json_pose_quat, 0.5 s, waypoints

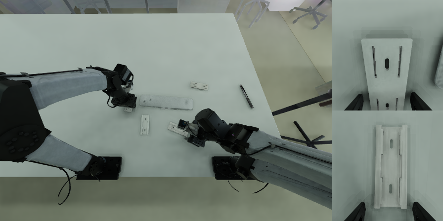R 145 -111 18, 16 43 -89, 93 -36 0, 62. L 299 212 14, 0 0 -100, -16 -99 0, 61. Camera 58 2 558, 36 0 -93, 0 -100 0
{"right": {"position": [0.145, -0.111, 0.018], "rotation": [0.137, -0.800, -0.550, -0.195], "gripper": 0.062}, "left": {"position": [0.299, 0.212, 0.014], "rotation": [0.001, 0.997, -0.082, 0.000], "gripper": 0.061}}

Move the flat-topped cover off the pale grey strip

{"right": {"position": [0.146, -0.110, 0.025], "rotation": [0.137, -0.800, -0.550, -0.196], "gripper": 0.000}, "left": {"position": [0.299, 0.212, 0.017], "rotation": [0.000, 0.997, -0.082, 0.000], "gripper": 0.000}}
